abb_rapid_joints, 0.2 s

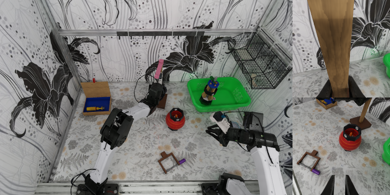R joints -13 51 53 -61 -46 -50, 213 -231 232, 51 62 -59, 77 -64 -1, 20. L joints -35 129 94 23 -21 -3, 565 -16 197, 96 -24 -17, -25 -97 -4, 23. Camera -143 68 919, 63 0 -78, -1 -100 0
T_ROB_R: MoveAbsJ [-13.4,50.6,52.6,-61.4,-46.5,-49.6], vmax, fine, tool0;
T_ROB_R: g_MoveTo 19.5;
T_ROB_L: MoveAbsJ [-35.0,129.1,94.3,23.0,-20.6,-3.4], vmax, fine, tool0;
T_ROB_L: g_MoveTo 23.4;

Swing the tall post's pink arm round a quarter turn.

T_ROB_R: g_MoveTo 18.9;
T_ROB_L: MoveAbsJ [-35.0,130.6,93.3,25.6,-20.1,-5.3], vmax, fine, tool0;
T_ROB_L: g_MoveTo 44.4;
